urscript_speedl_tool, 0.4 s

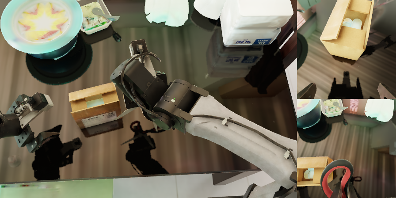R 0 649 321, -18 73 66, 97 1 24, 9. L -251 758 248, 61 70 36, 51 -1 -86, 92. Camera 858, 3 92 39, 100 -4 0

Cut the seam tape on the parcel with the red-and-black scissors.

speedl(in_tool([-0.053, 0.109, 0.039, 0.01, -0.33, -0.05]), a=5) # right
rq_move(255) # right
speedl(in_tool([0.000, 0.000, 0.000, 0.00, 0.00, 0.00]), a=5) # left
rq_move(0) # left
